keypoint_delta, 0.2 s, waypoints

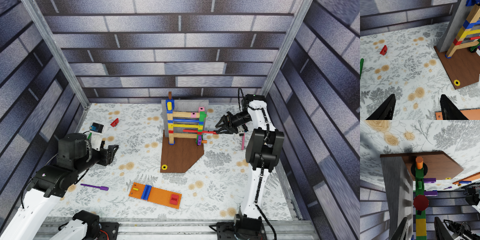R 191 723 543, -74 68 2, -4 -2 -100, 37. L -279 613 380, 24 57 79, 95 0 -30, 60. Camera 875, 0 77 64, 100 0 0

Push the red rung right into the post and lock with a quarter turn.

R501501500500498506500500497 L500499500504501498496501502
